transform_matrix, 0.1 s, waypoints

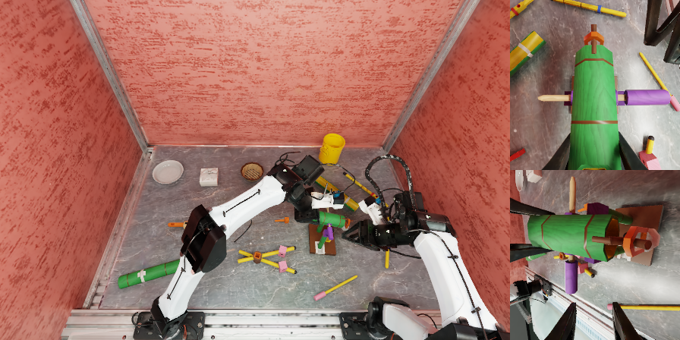R 204 -227 176, 27 61 -74, 1 -77 -64, 31. L 277 -138 169, -5 -54 -84, -100 8 0, 38. Camera -116 61 883, 63 -1 -77, 0 -100 1
right matrix: 0.964 0.010 0.265 0.204 -0.161 -0.772 0.614 -0.227 0.211 -0.635 -0.743 0.176; gripper: 0.031
left matrix: -0.069 -0.996 -0.047 0.277 -0.835 0.084 -0.544 -0.138 0.546 0.002 -0.838 0.169; gripper: 0.038

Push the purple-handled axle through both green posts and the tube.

right matrix: 0.950 -0.031 0.311 0.210 -0.237 -0.721 0.652 -0.210 0.204 -0.693 -0.692 0.186; gripper: 0.030
left matrix: -0.071 -0.997 -0.044 0.277 -0.833 0.083 -0.546 -0.138 0.548 -0.002 -0.836 0.170; gripper: 0.000
